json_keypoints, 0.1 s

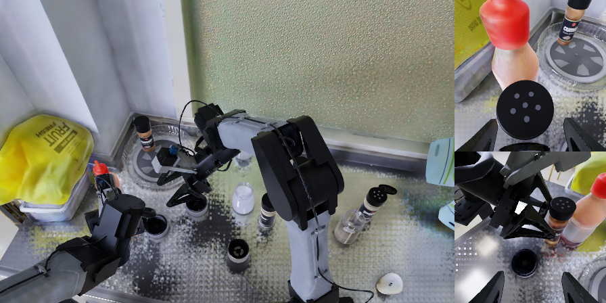R 274 52 114, -31 82 -47, 94 34 -2, 61. L 263 166 81, 81 16 -56, 20 -98 2, 71. Camera -139 -46 805, 60 -6 -80, -10 -100 0
{"right": {"points": [311.2, -46.9, 171.2, 235.8, 38.0, 115.1, 312.2, 66.0, 113.7]}, "left": {"points": [165.4, 146.9, 148.8, 271.8, 121.5, 81.8, 253.3, 210.5, 80.3]}}

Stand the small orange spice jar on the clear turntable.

{"right": {"points": [311.2, -46.8, 171.3, 235.3, 38.0, 115.3, 312.5, 66.2, 113.8]}, "left": {"points": [173.5, 150.1, 137.9, 277.9, 125.6, 67.6, 260.1, 214.1, 68.4]}}
